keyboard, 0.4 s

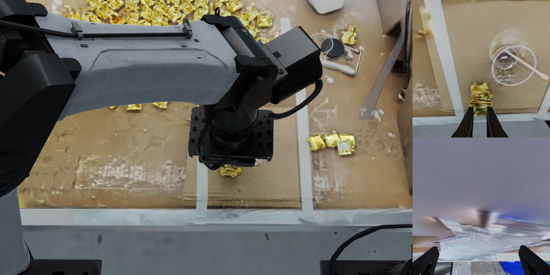R 530 480 216, 3 56 83, 100 -4 -1, 94. L 28 676 289, 1 100 1, 100 -1 -7, 17. Camera 721, -1 90 43, 100 1 0

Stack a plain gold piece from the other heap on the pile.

L> z18
